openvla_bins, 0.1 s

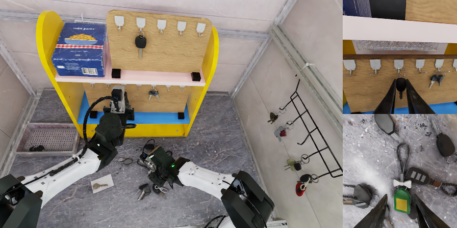R -70 267 833, -39 32 86, 55 -67 50, 52. L -181 -70 696, 1 -84 54, 99 7 9, 19. Camera 861, 14 -57 -81

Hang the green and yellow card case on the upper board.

128 128 128 128 128 128 142 128 128 128 128 128 128 38
